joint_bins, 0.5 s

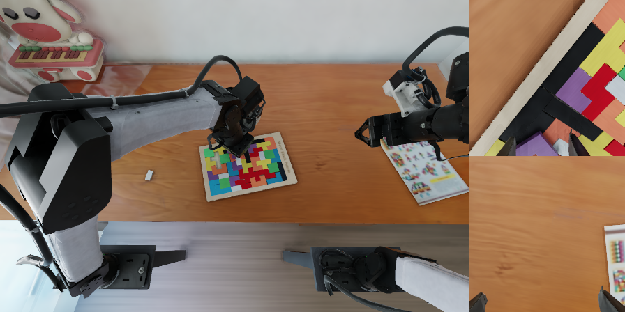R joints -12 76 60 -49 -10 -19, 308 -342 152, 44 9 -89, 17 -98 -1, 92. L joints -43 123 91 -47 3 -4, 323 -3 29, 11 -17 -98, -64 -77 6, 41. Camera 53 -1 558, 42 1 -91, 1 -100 0

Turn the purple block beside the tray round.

128 128 128 128 128 128 254 121 127 119 140 108 69 111
